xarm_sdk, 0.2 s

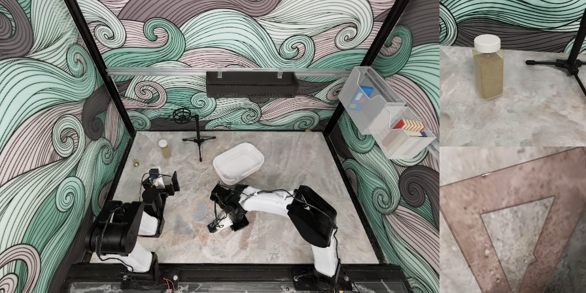R 197 -5 13, 1 -1 -100, 91 42 0, 30. L 366 302 122, 99 4 -14, 5 -100 7, 94. Camera -121 54 884, 65 1 -76, 1 -100 0
right.set_servo_cartesian([197.0, -5.4, 12.8, 180.0, 0.8, 114.9])
right.set_gripper_position(269)
left.set_servo_cartesian([366.0, 301.8, 122.0, 153.9, -81.3, 28.6])
left.set_gripper_position(850)

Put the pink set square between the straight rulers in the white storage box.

right.set_servo_cartesian([201.3, -5.9, 47.5, 180.6, 1.1, 114.5])
right.set_gripper_position(248)
left.set_servo_cartesian([366.0, 301.8, 122.1, 153.8, -81.4, 28.7])
